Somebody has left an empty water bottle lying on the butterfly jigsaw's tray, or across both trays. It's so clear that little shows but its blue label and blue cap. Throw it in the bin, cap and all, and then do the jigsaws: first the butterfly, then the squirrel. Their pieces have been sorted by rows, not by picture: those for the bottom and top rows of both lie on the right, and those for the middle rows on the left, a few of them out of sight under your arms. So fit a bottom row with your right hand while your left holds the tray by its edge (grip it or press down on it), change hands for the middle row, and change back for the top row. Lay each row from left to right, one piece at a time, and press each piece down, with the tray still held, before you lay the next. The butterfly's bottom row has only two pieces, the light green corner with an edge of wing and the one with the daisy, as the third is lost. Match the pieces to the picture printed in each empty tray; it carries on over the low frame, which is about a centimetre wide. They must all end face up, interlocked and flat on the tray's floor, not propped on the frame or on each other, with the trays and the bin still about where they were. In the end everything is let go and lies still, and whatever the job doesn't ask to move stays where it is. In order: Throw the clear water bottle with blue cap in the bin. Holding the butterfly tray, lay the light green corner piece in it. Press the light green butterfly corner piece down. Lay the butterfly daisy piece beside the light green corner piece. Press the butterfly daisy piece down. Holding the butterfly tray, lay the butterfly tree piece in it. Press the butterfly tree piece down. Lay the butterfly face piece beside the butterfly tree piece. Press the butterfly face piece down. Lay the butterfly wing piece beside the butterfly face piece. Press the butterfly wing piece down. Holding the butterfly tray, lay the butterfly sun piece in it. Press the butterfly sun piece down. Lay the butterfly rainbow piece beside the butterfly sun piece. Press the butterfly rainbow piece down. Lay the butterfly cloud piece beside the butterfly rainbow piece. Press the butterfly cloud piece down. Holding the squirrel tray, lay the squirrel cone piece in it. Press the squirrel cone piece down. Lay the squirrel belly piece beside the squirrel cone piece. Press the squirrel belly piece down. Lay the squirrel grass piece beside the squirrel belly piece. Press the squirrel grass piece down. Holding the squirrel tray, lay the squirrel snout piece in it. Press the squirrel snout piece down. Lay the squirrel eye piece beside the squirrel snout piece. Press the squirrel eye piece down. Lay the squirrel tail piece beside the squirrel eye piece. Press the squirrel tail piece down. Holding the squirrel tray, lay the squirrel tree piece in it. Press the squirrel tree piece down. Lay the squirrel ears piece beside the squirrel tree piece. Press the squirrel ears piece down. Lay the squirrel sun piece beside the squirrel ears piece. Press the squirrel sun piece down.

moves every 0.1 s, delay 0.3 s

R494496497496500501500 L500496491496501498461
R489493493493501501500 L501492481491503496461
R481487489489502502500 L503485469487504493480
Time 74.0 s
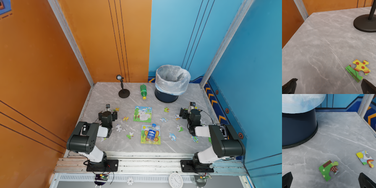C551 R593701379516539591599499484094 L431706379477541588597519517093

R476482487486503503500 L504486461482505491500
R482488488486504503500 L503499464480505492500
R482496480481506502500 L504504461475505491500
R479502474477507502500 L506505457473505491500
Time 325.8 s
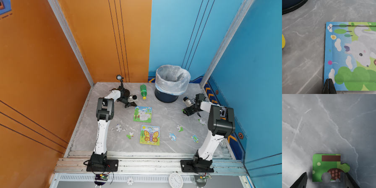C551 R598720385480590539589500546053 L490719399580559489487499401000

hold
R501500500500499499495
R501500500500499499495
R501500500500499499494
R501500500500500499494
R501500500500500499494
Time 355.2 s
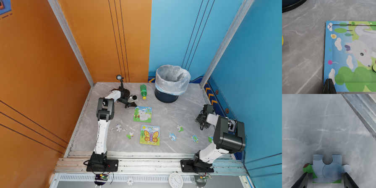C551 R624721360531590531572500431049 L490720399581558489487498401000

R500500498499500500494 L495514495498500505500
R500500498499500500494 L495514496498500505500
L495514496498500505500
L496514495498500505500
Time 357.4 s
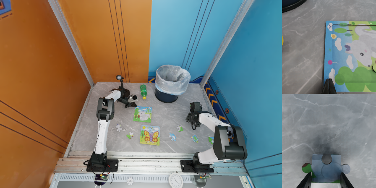C551 R598712359524592532583497444040 L490720399581558489487498401000

R471481515508499501500 L495514496498500505500
R473483514507500501500 L496514496498500505500
R470487512505500501500 L495514496498500505500
R460487513505497500500 L495514496498500505500
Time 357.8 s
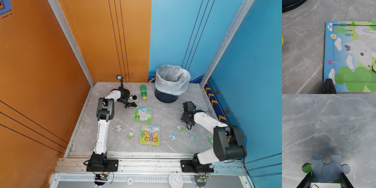C551 R587710360522591534586498449040 L490720399581558489487498401000

R469489512505498501500 L495514496498500505500
R472490511505499501500 L496514495498500505500
R469490511505499501500 L496514495498500505500
R459489513505497501500 L495514495498500505500
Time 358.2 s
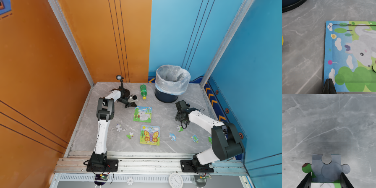C551 R576708361520591535588498453040 L490720399581558489487498401000

R468489512505498501500 L495514496498500505500
R470490512505499501500 L495514496498500505500
R467491511505499501500 L496514495498500505500
R458491512505497501500 L496514495498500505500
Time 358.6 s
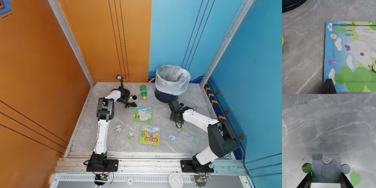C551 R565708362518592536591498458040 L490720399581558489487498401000

R467491511505498502500 L495514495498500505500
R469491511505499502500 L495514496498500505500
R466491511505499501500 L495514496498500505500
R457492512504497501500 L495514495498500505500
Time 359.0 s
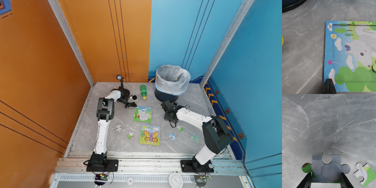C551 R554707363517592537593498463040 L490720399581558489487498401000

R465492509505497502500 L496514495498500505500
R468493509504498502500 L496514495498500505500
R466493509504498502500 L496514495498500505500
R456493512505497502500 L495514496498500505500
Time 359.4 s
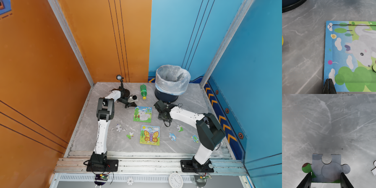C551 R543707364515592537595498468040 L490720399581558489487498401000

R464493509505497502500 L495514496498500505500
R466494508505497502500 L495514496498500505500
R465494509504497501500 L495514496498500505500
R457495511504496501500 L495514496498500505500
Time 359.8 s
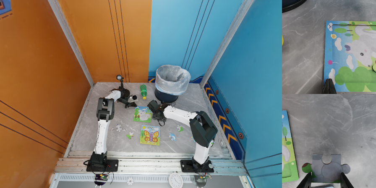C551 R532708365512591538596499473040 L490720399581558489487498401000

R465494508504497502500 L496514496498500505500
R466495506504497502500 L496514496498500505500
R465495507504497501500 L495514496498500505500
R456496510504496502500 L495514496498500505500
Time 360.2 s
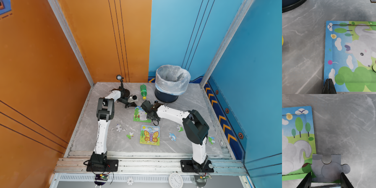C551 R521708366510591539598499478040 L490720399581558489487498401000

R465496508504497502500 L495514496498500505500
R469497505503497502500 L496514496498500505500
R473497505503498501500 L496514496498500505500
R472497507503498502500 L496514495498500505500
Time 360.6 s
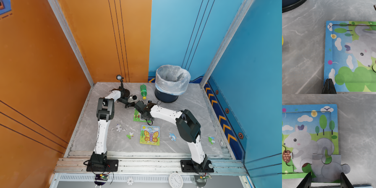C551 R510709367508591540599499483040 L490720399581558489487498401000

R480503505504499502500 L495514496498500505500
R488507503503500501500 L495514496498500505500
R493506504503501502500 L495514496498500505500
R495508505503501502500 L495514496498500505500
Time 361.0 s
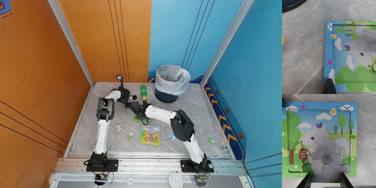C551 R503711368507591540599498486040 L490720399581558489487498401000

R494507505504501502500 L495514496498500505500
R494507505504501502500 L496514495498500505500
R493507505504501502500 L496514495498500505500
R494508504504501502500 L496514495498500505500
